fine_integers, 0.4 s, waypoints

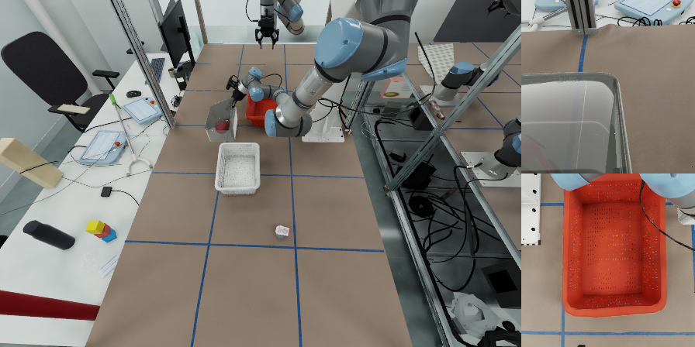R 356 -296 372, 1 10 -100, 100 -5 0, 70. L 613 -77 91, 64 4 -76, -1 -100 -6, 3. Camera 337 1120 1022, 3 -58 -81, -100 -3 -2
35551,-29633,37187,-22268,-21189,-1081,6951,61345,-7722,9120,-29008,403,-10584,334

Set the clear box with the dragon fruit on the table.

35371,-28999,37210,-22033,-21422,-1076,6960,61326,-8038,8758,-29048,381,-10608,15
